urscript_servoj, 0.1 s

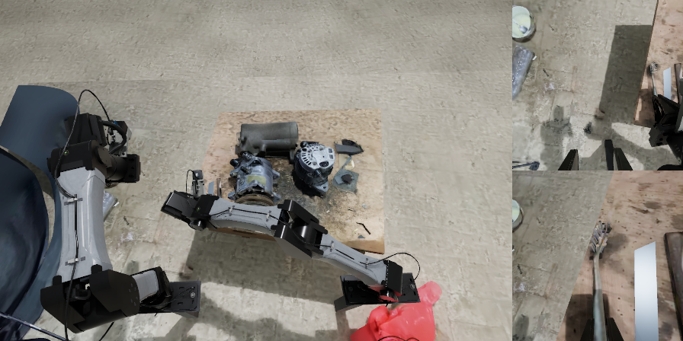R joints 70 155 134 -42 36 59, 300 224 24, 68 14 -72, 8 -99 -12, 10. L joints 15 72 78 -70 7 14, 279 364 248, 45 0 -89, -1 -100 0, 26. Camera -122 48 901, 51 -2 -86, -4 -100 0
servoj([1.2217, 2.7084, 2.3414, -0.7375, 0.6254, 1.0293]) # right
rq_move(227) # right
servoj([0.2602, 1.2638, 1.3582, -1.2144, 0.1191, 0.2403]) # left
rq_move(183) # left

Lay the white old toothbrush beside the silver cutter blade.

servoj([1.2295, 2.7260, 2.3205, -0.7154, 0.6666, 1.0423]) # right
rq_move(244) # right
